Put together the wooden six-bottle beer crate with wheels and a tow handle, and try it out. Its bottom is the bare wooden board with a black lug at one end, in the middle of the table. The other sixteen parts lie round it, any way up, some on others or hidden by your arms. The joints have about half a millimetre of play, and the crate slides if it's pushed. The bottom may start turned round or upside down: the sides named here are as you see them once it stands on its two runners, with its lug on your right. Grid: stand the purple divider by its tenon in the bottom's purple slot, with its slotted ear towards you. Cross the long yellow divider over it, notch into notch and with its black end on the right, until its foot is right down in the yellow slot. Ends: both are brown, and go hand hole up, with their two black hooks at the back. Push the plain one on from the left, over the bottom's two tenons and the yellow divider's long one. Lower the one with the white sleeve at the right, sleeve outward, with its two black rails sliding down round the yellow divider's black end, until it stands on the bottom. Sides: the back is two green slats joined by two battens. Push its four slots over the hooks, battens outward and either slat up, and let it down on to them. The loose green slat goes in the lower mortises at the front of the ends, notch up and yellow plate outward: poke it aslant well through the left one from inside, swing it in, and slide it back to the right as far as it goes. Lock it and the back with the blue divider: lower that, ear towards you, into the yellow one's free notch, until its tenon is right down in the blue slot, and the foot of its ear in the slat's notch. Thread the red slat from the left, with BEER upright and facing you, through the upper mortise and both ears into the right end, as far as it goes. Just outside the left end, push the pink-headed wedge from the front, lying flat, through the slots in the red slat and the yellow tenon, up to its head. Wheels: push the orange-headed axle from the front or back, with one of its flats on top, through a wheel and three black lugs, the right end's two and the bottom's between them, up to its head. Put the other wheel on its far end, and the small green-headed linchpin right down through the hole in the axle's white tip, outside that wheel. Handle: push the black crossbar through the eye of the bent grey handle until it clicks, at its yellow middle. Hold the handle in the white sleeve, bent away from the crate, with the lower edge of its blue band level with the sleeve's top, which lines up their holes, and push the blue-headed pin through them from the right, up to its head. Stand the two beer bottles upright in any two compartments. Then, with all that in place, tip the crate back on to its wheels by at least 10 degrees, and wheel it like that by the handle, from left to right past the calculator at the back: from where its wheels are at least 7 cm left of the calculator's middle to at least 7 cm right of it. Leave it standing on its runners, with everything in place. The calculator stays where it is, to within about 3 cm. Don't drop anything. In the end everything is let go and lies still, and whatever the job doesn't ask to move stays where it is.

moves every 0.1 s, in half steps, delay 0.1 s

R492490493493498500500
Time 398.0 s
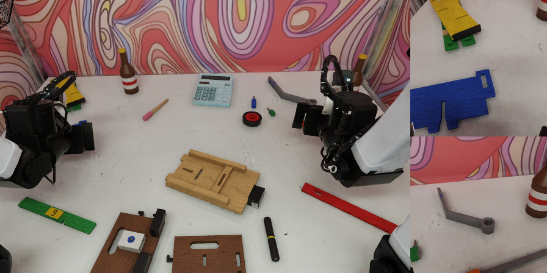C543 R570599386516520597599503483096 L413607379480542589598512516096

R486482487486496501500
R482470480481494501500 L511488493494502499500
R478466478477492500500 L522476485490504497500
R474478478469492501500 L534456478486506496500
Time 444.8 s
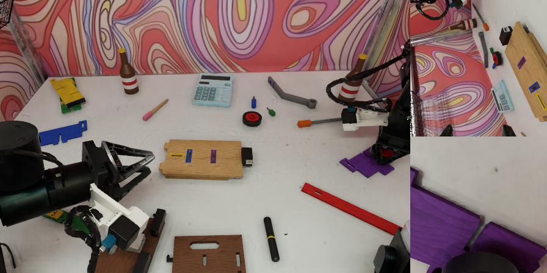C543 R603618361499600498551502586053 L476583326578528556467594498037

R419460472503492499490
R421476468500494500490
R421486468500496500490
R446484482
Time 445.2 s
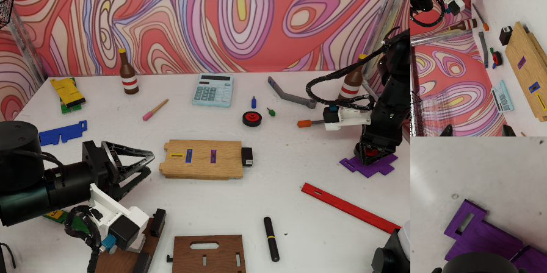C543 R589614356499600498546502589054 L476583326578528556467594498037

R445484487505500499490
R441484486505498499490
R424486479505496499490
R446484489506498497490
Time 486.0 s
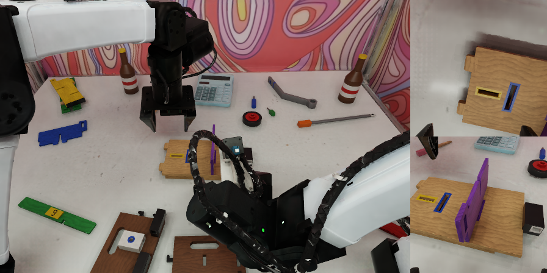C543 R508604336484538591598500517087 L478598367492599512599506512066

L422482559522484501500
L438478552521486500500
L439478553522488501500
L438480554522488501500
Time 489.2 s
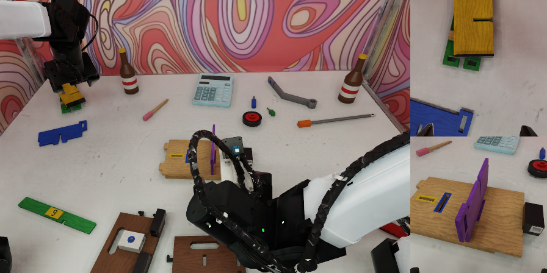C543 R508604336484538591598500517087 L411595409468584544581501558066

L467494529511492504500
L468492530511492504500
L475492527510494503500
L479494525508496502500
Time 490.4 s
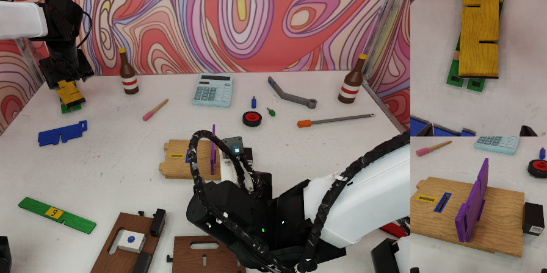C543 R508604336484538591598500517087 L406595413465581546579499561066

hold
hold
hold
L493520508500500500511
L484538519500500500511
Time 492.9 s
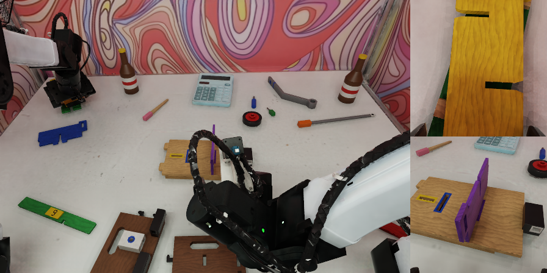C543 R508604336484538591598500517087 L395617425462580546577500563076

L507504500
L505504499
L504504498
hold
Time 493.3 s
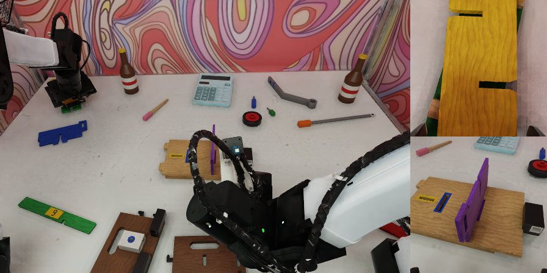C543 R508604336484538591598500517087 L395617426464581547578498562076

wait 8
L499504497
L501506498
L501506498500500500460
L501506498500500500460
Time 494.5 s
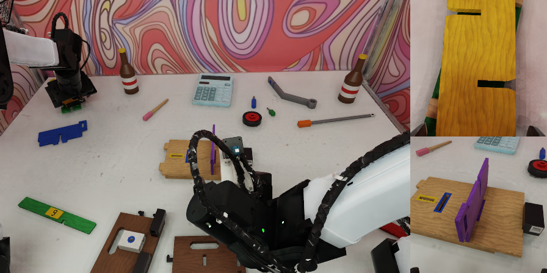C543 R508604336484538591598500517087 L396617426465581547578498562067

L500504500500500500460
L500504500500500500460
L500504500500500500460
L500504500500500500460
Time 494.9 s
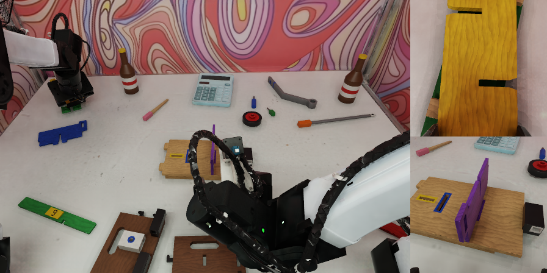C543 R508604336484538591598500517087 L396618426465581547578498562057

hold
hold
hold
hold
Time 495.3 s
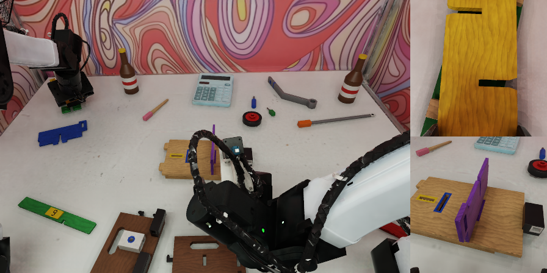C543 R508604336484538591598500517087 L396618426465581547578498562057

hold
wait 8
R487488506502496492460
R472478512506494485460
R448464518511488474467
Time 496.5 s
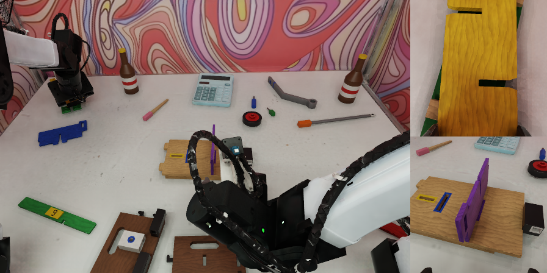C543 R508604336484538591598498518058 L396618426465581547578498562057

R429452523513484466487
R442460520511486469493
R444462521513486466500
R440464523515484458500
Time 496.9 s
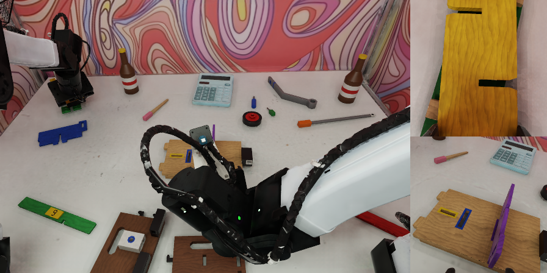C543 R498598338482535592596486525035 L396618426465581547578498562057

R451472520513488466500
R445466523514488464500
R438464527516486461500
R424460532519484456500
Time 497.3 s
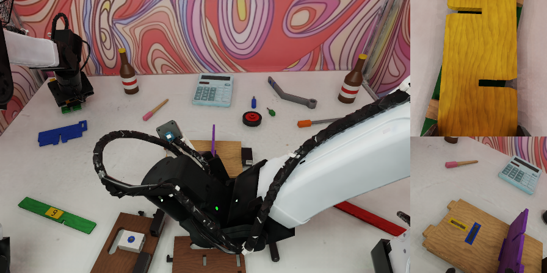C543 R490595341481534592590468530035 L396618426465581547578498562057

R421460533521484452500
R424462532524484451500 L500474500
R424464532524484451500 L500446500
R434470531522488455500 L522434485499498497490
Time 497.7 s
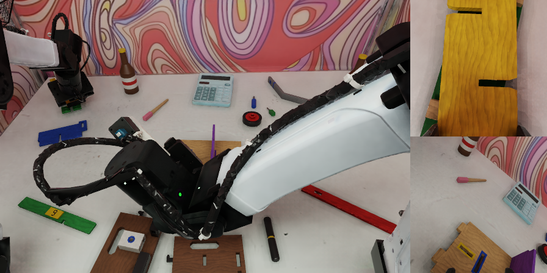C543 R478591345479530593577446534035 L396618426465581547578498562057

R443472530521490459500 L544424472502494497490
R450474526518492464500 L561416459505490496490
R467478520514496476500 L552416466506492497490
R466480522515496479500 L554416460506490497490
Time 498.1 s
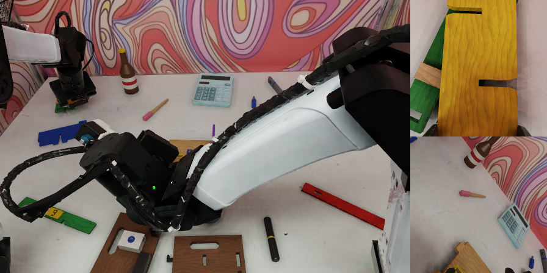C543 R469589348478527594561429534035 L401616421466584543578500563057

R465482524516496477500 L549418459509484496490
R457484526516496472500 L554414451512480495490
R466484522514498480500 L537414464513482498490
R466484522514498480500 L545410466517484498490
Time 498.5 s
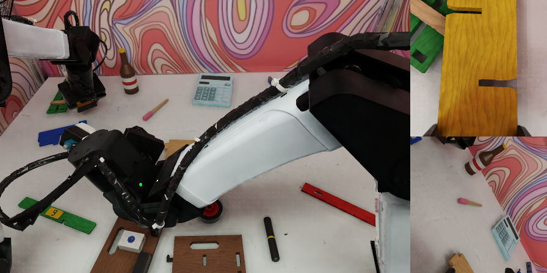C543 R463588350478524594550419532035 L410614413468587537576500565057

R465484524515498479500 L547408467517482498490
R457486526517498475500 L554408455515480497490
R467488520514500480500 L540410470517482498490
R470490520515500479500 L541414466517480498490
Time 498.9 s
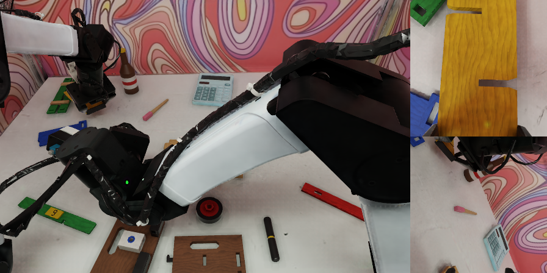C543 R458588352477521595538412529035 L420611407468588535573499568057

R469490521516498477500 L542416460516478500490
R460490525515498474500 L550416450514478499490
R469492521514500480500 L537418464516482500490
R471492522514500480500 L541416461515482497490
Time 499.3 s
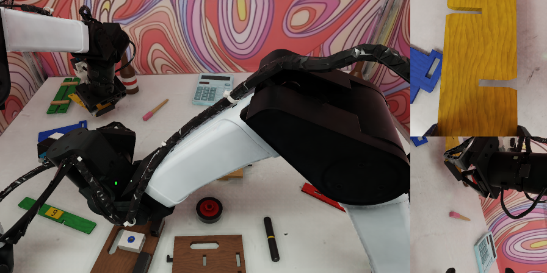C543 R453589354478519596526407524035 L429608400468589533570499572057

R471496522515500479500 L539418458515480497490
R464496526515500474500 L548416449514478496490
R474496522512500479500 L536418463515482497490
R475498520512500479500 L541416461515482497490
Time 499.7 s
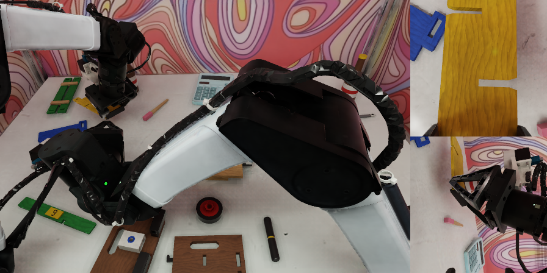C543 R448590356478516596514403519035 L438605393468590530566498575058

R474498522515500479500 L542414460518480497490
R465502524517500475500 L551408456518478497490
R474502522514500480500 L538410467518482497490
R478502522512500479500 L537410468519484495490
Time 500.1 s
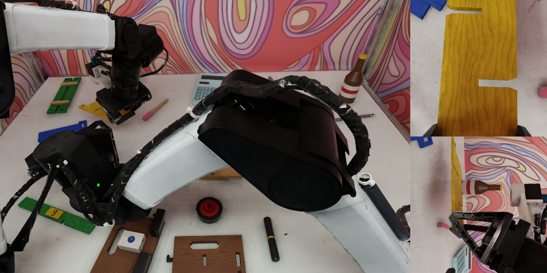C543 R444591358478513597501401514035 L447603386468591527562499579058

R479498520513502482500 L530416469516482496490
R476498521513502482500 L527418469516482496490
R480502518512502484500 L527418474516484496490
R484504516511502485500 L524426475516488496490
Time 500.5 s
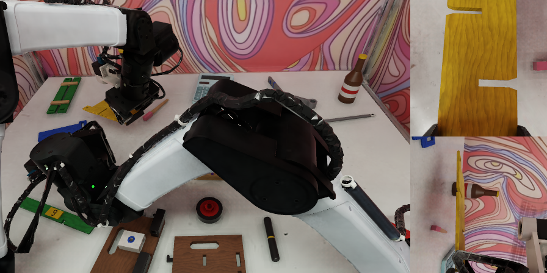C543 R441592360478511597490401509035 L453599381468591526557497582058

R490500513507502492500 L510434483515490497490
R492498514506502494500 L505436487514490496490
R492496514506502497500 L505434491514490496490
R491498516506502497500 L508432491514492496490
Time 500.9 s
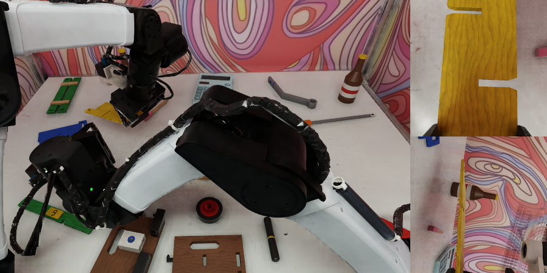C543 R440593361478510597483402506035 L456598377467591525555497584058

R491502516505502496500 L513436489514494496490
R492504514505502496500 L513442486514494496490
R490502513505502496500 L510444487514494496490
R491502511506502497500 L508444491514494496490
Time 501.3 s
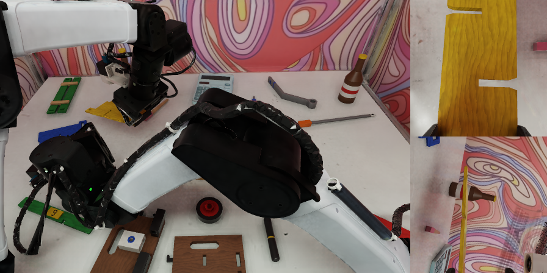C543 R439594361478509597480402505035 L459596376468591525554496584058

R494500510 L503444495514494496490
R496498511 L498444499513496498490
R497496510 L497444501513496498490
R497496510 L497446501513496498490
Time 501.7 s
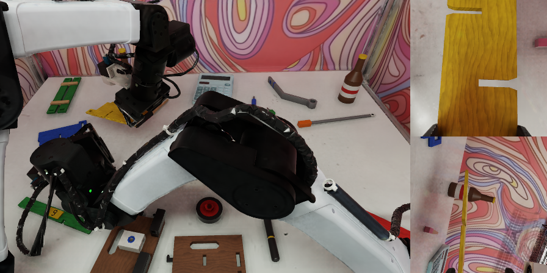C543 R438594362478508597477403503035 L460596375467591525553496585057

R497498510 L497448501513496498490
R498498508 L496454500511498497490
R501500505 L496462500510498499490
L495474501507500500490
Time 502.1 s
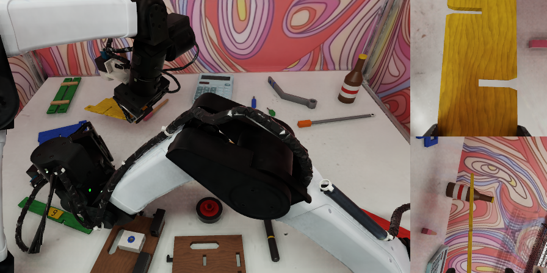C543 R438594363479507597479402502035 L460592375468591527551493585057

L496490502
hold
L499506502
L500506500
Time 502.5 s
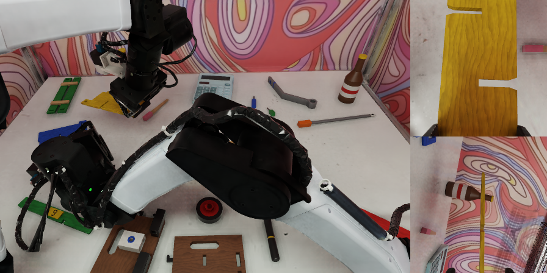C543 R438594363479507598479402502035 L459589375468590529551490585057

L500506500
L500506500
L500506500
L502506501
L502504501
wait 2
R491502527
R486502556
R479502580500500500500
R481504584
R479506571498494496500
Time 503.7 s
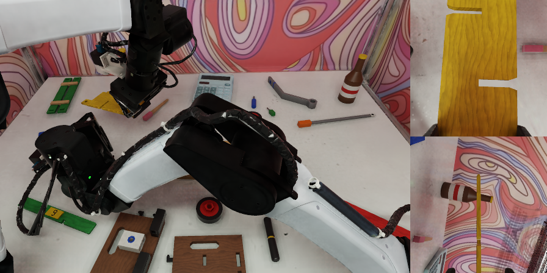C543 R437593372482505598482402502035 L459589375468590530551490585057

R479508541498492496500
R477510528499490495500
R477510524499492495500
R477510524499492495500
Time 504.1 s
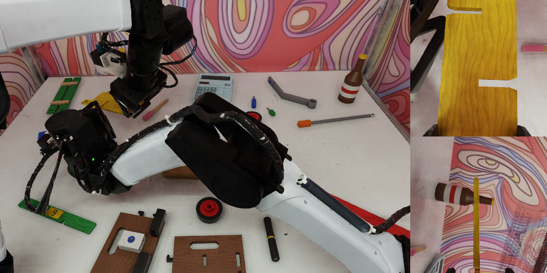C543 R435594381483505598483402502035 L459589375468590530551490585057

R484508528497494494500
R489506523497494494500
R489506519498494496500
R486506515498494496500
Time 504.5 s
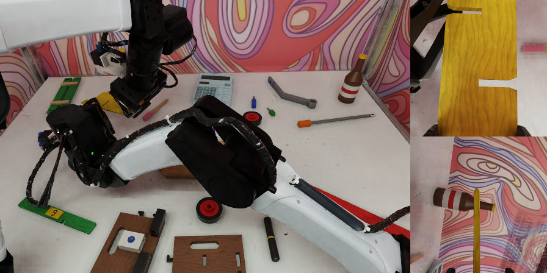C543 R434594386482505598482402502035 L459589375468590530551490585057

R485508514498494496500
R486508515498494496500
R490508513498494496500
R492506507498494496500
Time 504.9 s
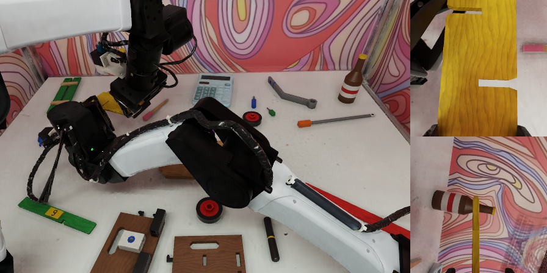C543 R433594388482505598482402502035 L459589375468590530551490585057

R494506503498494496500
R491504499499494497500
R491502499
R491502499
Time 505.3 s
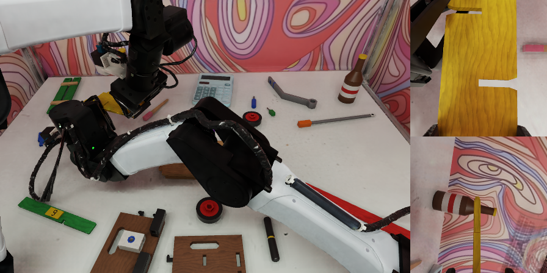C543 R433595389481506598481402502035 L459589375468590529551490585057

R493502500
R496502500
hold
hold
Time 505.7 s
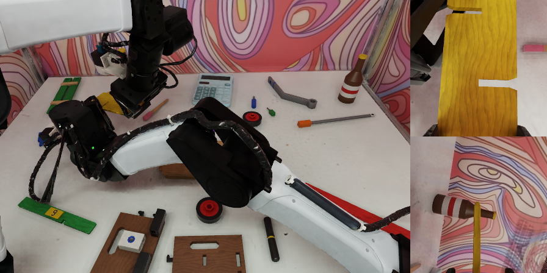C543 R432595389479506598481402502035 L459589375468590529551490585057

hold
hold
R502500501500502500465
R502500501500502500465
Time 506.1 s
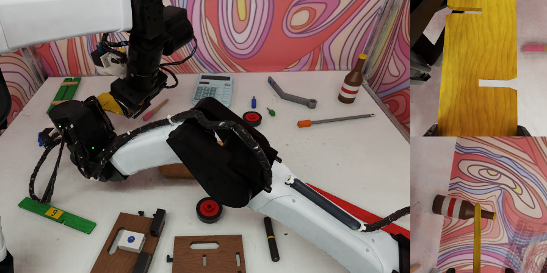C543 R432595389479506598481402502024 L459589375468590529551490585057

R502500501500502500487
hold
hold
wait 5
L499502497498500499521
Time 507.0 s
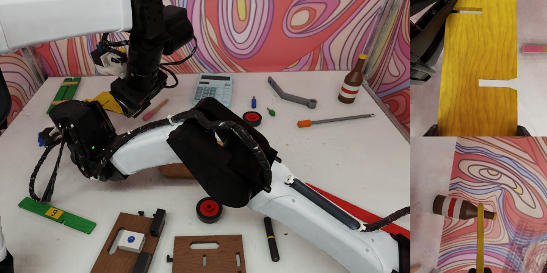C543 R432595389479506598481402502005 L459589375468590530551490585057

L499502497498500499521
L499502497498500499519
hold
hold
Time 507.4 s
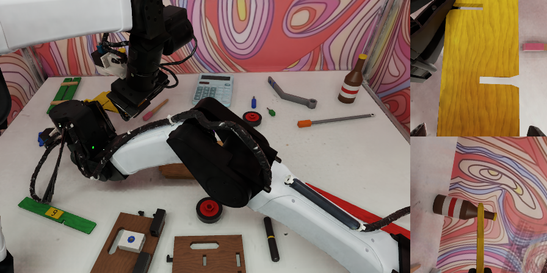C543 R432595389479507598480402502005 L460589375469591529551490585077

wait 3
L501488498
L505478496502500504500
L508468493
L511466493
L509468492
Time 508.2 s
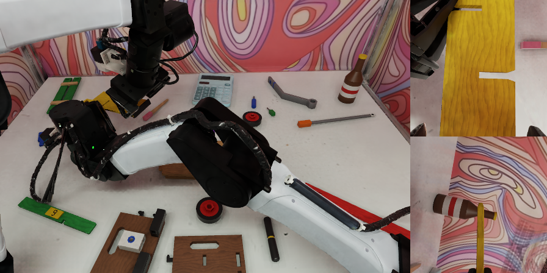C543 R432595389480507598480402502005 L461586374470591530552490585077

L506470490
L503470490
L502470489502496504500
L494468494504494500500
